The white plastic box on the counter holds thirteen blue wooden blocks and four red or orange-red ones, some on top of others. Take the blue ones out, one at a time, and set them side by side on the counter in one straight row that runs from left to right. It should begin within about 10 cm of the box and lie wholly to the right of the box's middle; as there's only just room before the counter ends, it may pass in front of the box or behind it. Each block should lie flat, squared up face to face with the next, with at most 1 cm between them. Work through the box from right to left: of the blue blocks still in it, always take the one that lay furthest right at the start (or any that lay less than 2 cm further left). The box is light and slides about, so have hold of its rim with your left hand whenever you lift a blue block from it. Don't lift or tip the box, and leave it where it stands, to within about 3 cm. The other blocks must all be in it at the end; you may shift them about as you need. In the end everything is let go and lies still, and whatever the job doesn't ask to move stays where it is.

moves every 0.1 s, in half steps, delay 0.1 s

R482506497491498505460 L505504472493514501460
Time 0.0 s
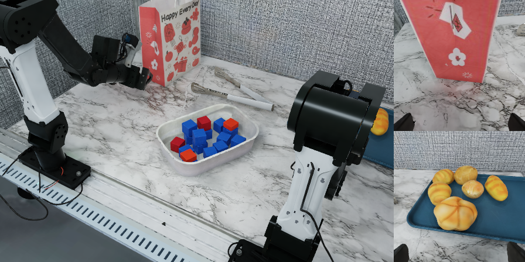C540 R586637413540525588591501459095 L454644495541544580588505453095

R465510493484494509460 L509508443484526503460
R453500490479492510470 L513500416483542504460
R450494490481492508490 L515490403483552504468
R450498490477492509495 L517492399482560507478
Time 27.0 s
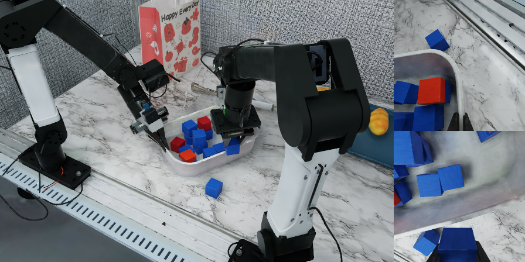C540 R522640403495599516594499534030 L484651411551561440415524453006

R487500422507390505490
R487506417505392503490
R487510422507406505490
R485510429507420505490
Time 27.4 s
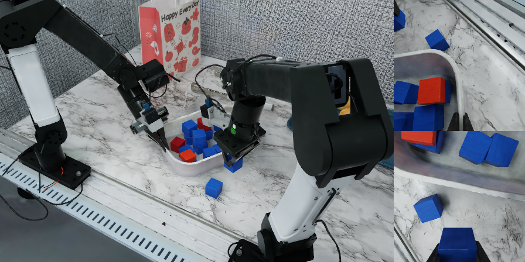C540 R522642392489598513572499570030 L484651411551561440415524453006

R484518453505446506490
R484524475504464507490
R485524492502478506490
R485520497501486507490
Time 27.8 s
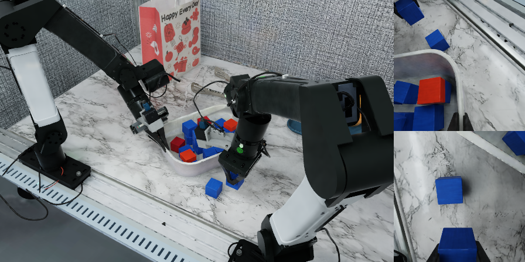C540 R523647383486599510553499585030 L484651411551561440415524453006

R486508502501490507490
R486502502501492507490
R486498499501492507490
R486498499501492507490
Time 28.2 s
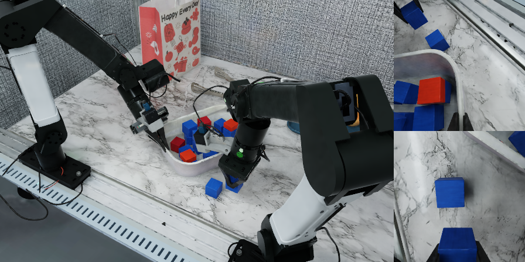C540 R522649384486598511552498586030 L484651411551561440415524453006

R486496496501492507490
R486496496501492507490
R489496496500494506490
R493496498500496503490
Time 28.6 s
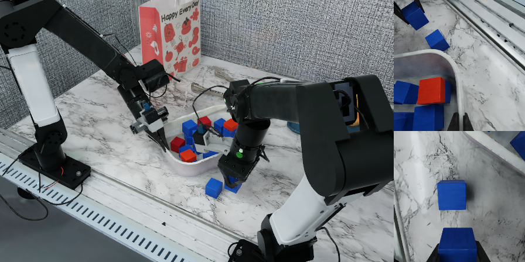C540 R521649384484598510550499587030 L484651411551561440415524453006

R496496498
hold
hold
hold
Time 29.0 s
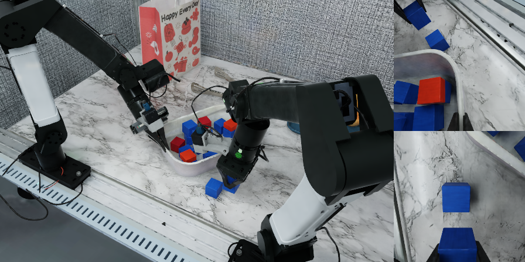C540 R521648383483598510548499588030 L484651411551561440415524453006

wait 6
R495516507504500502490
R491534511
R488548508
R487558503
R490552503
R494544505498504501490
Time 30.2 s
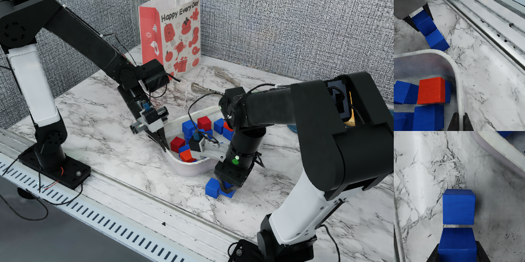C540 R519655383482598511546499589030 L484651411551561440415524453006

R498534504
R500530500
R502524496
R502520496496504498490
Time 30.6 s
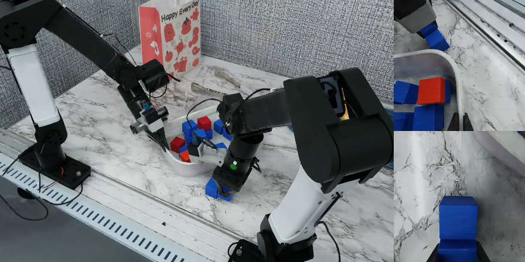C540 R518657384482598512547498588030 L484651411551561440415524453006

R502518496496504498490
R503516495494504500490
R503514495496504498490
R503514495496504498490
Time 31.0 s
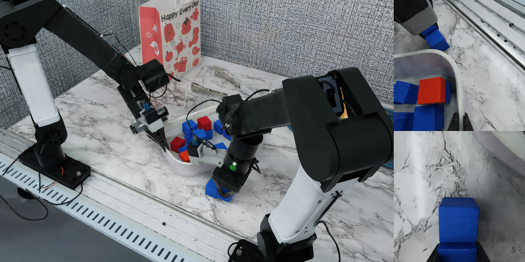C540 R518658384482598512547498588030 L484651411551561440415524453006

R503514495
R503510495
R502506499
hold
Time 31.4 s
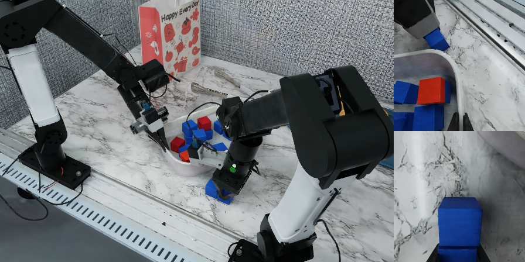C540 R518659384482598510548499588030 L484651411551561440415524453006

hold
hold
R502502499500500500515
R502502499500500500515
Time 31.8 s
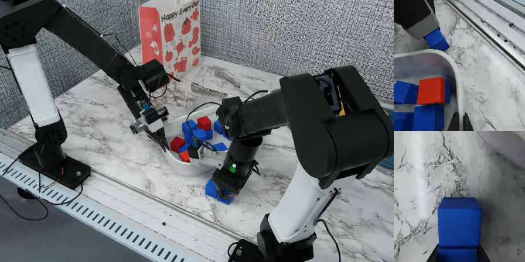C540 R518659384482598511548499588032 L484651411551561440415524453006

R502502499500500500512
hold
R500496503
R501496502
R504476492496500498500
R506454479490500498500
R504418486493492498500
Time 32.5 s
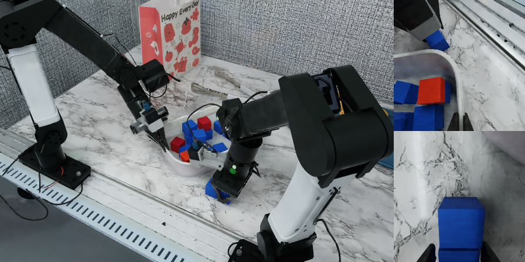C540 R519659382483598508548501587044 L484651411551561440415524453006

R499388496497484500500
R497382521501458502500
R498388538501438502500
R501426557496418501500
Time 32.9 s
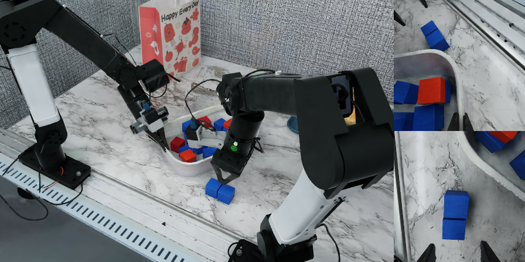C540 R518641388482598510538497593044 L484651411551561440415524453006

R500460568492406499500
R495486572489398499500
R491492576492394499500
R491492579495400504500
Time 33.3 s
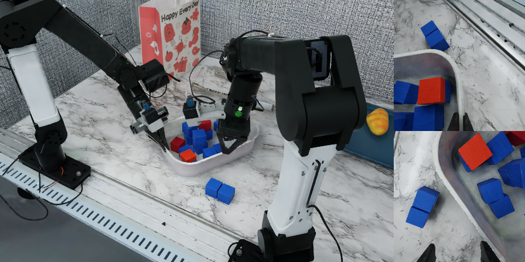C540 R518637405482598500495500600044 L484651411551561440415524453006

R492492580497410505500
R496492569498430504500
R495494559500446506500
R497508524495464504500
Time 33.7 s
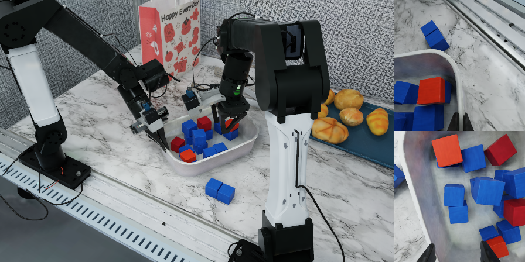C540 R517637421483598496460496592044 L484651411551561440415524453006

R500522500493478504500
R502530480488486502500
R503532479488492502500
R501526483491494502500
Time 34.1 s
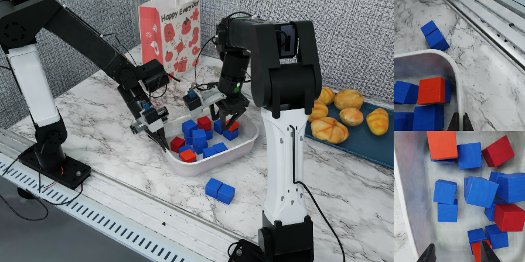C540 R517639422483598494453497588044 L484651411551561440415524453006

R500518487493496504500
R499510490494496502500
R499506490494498502500
R499506490494498502500
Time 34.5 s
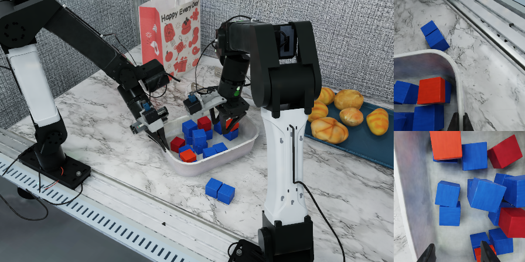C540 R517641422483598494453497588044 L484651411551561440415524453006

R501506489493498504500
R501506489493498504500
R499506490494498502500
R499504490
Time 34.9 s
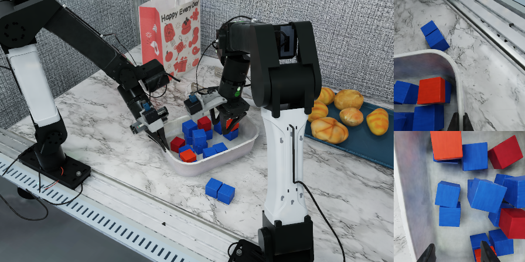C540 R517642422482598493452498588044 L484651411551561440415524453006

R498502491
R500500494
hold
hold
